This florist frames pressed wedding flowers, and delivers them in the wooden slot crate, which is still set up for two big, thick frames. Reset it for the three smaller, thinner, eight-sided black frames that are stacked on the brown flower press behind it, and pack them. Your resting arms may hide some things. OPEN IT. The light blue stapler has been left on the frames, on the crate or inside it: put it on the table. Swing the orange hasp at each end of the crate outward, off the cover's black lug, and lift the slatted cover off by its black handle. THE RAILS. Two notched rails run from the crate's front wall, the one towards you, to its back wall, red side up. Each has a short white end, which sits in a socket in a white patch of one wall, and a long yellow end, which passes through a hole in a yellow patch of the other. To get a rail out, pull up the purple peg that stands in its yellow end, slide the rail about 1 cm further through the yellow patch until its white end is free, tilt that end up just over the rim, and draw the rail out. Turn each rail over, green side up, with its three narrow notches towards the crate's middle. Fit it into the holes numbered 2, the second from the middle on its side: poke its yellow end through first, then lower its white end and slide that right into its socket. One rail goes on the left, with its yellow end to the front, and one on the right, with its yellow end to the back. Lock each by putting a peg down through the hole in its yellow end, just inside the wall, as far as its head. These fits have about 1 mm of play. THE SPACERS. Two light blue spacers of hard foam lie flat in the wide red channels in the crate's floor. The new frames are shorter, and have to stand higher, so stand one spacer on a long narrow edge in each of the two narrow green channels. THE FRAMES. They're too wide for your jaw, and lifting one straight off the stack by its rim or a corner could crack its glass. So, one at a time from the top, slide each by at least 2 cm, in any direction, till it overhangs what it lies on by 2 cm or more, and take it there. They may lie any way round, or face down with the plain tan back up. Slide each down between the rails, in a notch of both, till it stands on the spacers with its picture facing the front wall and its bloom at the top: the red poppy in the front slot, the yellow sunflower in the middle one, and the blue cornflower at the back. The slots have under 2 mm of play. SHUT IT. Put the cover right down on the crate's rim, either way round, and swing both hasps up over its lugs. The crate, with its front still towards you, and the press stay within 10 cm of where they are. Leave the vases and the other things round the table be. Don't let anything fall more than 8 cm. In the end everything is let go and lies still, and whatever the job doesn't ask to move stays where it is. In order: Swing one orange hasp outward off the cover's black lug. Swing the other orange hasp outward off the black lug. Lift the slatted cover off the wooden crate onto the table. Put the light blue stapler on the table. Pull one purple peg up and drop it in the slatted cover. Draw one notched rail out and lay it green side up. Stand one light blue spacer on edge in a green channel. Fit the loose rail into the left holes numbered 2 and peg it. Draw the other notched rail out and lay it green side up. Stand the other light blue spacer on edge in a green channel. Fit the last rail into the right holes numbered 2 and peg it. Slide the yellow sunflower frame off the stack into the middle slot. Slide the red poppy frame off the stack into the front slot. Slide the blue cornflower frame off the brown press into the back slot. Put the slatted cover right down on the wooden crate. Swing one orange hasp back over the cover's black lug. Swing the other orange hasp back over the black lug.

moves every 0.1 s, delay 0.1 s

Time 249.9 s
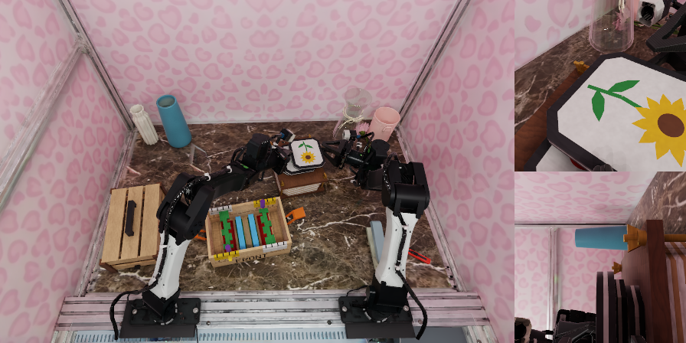C556 R553707413411504545503600498035 L529707406572539557560504420002

L505509499497499502500
L503509498497499502500
L500510497497499502500
L499510497497498502500
L499510497497498502500
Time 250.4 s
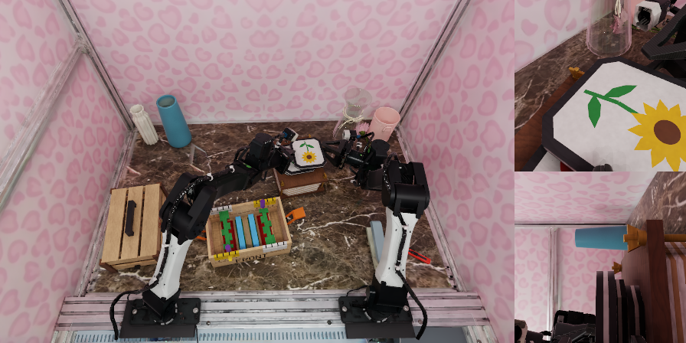C556 R553707413411504545503600498035 L531707406572539557560504420002

L499510497497499502500
L499510497497499502500
L499510497497500502500
L499509497497500502500
L499509497497500502500
L499509497497500502500
L499509497498500502500
L499509497
L499509497
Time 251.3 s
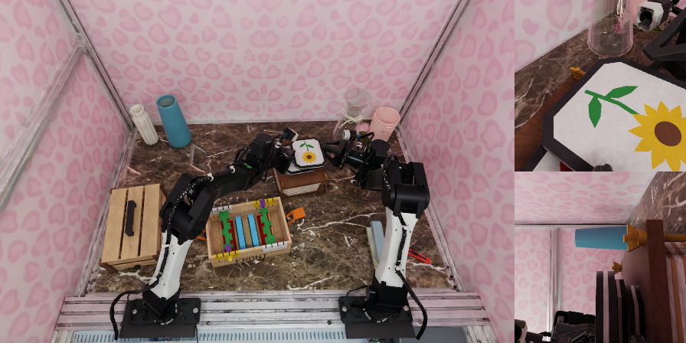C556 R553707413411504545503600498035 L531707406572539558561504421002

L501509497
L503508498
L505508498
L506508499
L504508499
L502508499
L500508499
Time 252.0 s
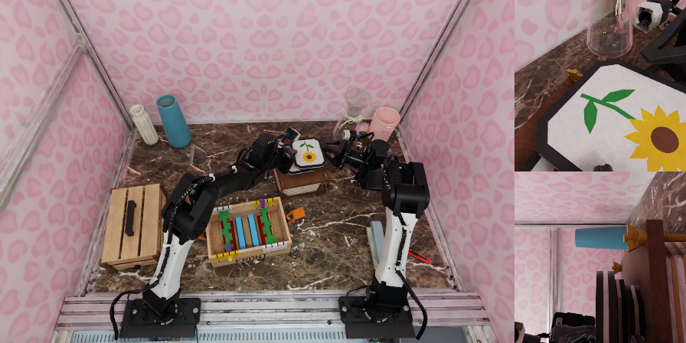C556 R553707413411504545503600498035 L532707406571540558562504421002

L500508499
L500508499
L500508499
L500508499
L500508499
L500508498
L501508499
L503508499
L504508499
L505508499
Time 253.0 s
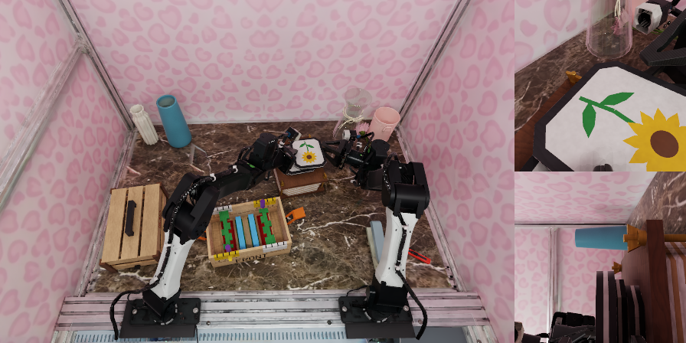C556 R553707413411504545503600498035 L533707407571540558561504421002

L503508499
L501508498
L500508498
L499508498
L499508498
L499508498
L499508498
L499508498
L501508498
L503508499
L505507499
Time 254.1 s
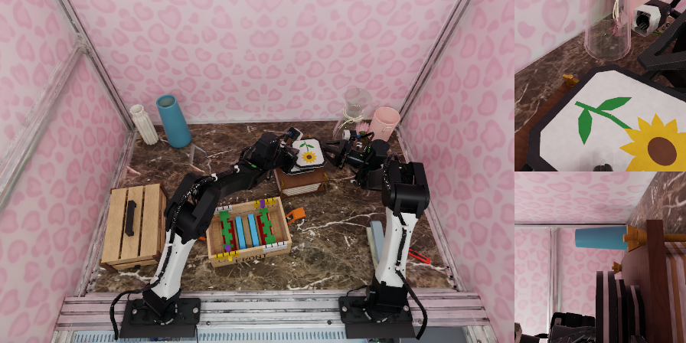C556 R553707413411504545503600498035 L535707407571540558562504421002

L505508499
L503508499
L501508498
L500508498
L499507498
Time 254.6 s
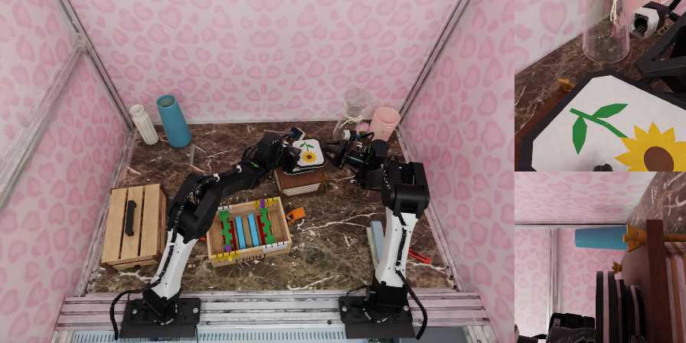C556 R553707413411504545503600498035 L536707407571539558562504421002

L499508498
L499508498
L499508498
L499508498
R499501499500503500500 L496501498
R497501497500505500500 L493495499
R495500497500507500500 L489492498
R494494499502507500500 L485488497
R495488501503506500500 L483486497
R495489501502504500500 L482485495
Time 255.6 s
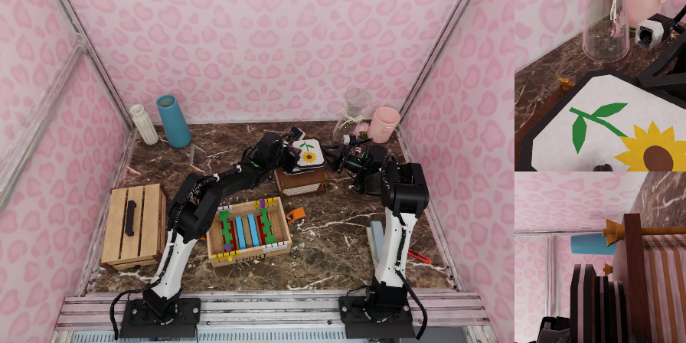C556 R552710412414505550503600495035 L536707407571540557561504421002

R496489501 L481485496
R496489501 L480485498
R497489500 L479483500
R497489500 L479482501
R498489500 L480482502
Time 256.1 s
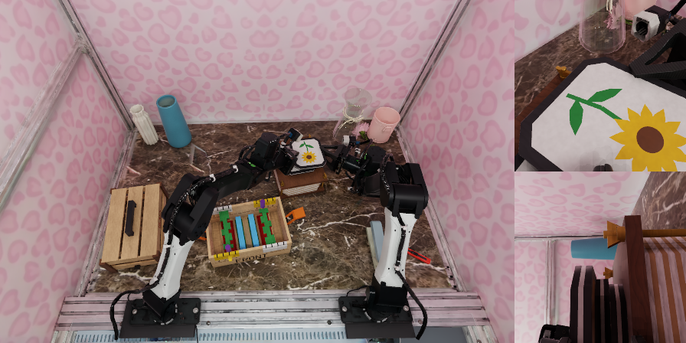C556 R551710412415505552503600496035 L533707404572543555560502420002

R498489500 L482482503
R498491500 L484482504503498499500
R499495500 L485481505503498499500
R502500501 L485481505503498499500
R503502501 L486482505503498499500
